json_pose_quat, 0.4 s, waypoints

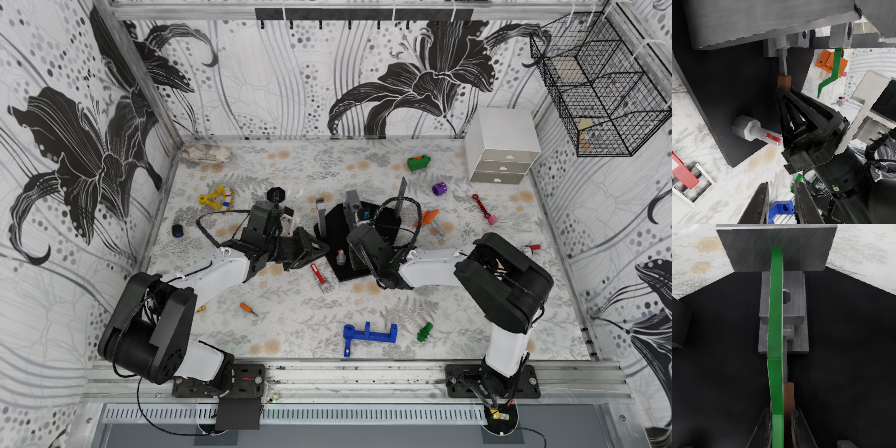R 336 -26 34, 70 19 -69, 24 -97 -2, 14. L 278 80 109, 26 -78 -57, 15 -55 82, 16. Camera -125 39 903, 52 1 -86, 0 -100 -1
{"right": {"position": [0.336, -0.026, 0.034], "rotation": [0.057, -0.914, -0.106, -0.387], "gripper": 0.014}, "left": {"position": [0.278, 0.080, 0.109], "rotation": [0.455, 0.878, 0.127, 0.080], "gripper": 0.016}}

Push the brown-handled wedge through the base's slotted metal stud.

{"right": {"position": [0.341, -0.025, 0.033], "rotation": [0.056, -0.916, -0.104, -0.383], "gripper": 0.000}, "left": {"position": [0.279, 0.080, 0.110], "gripper": 0.017}}
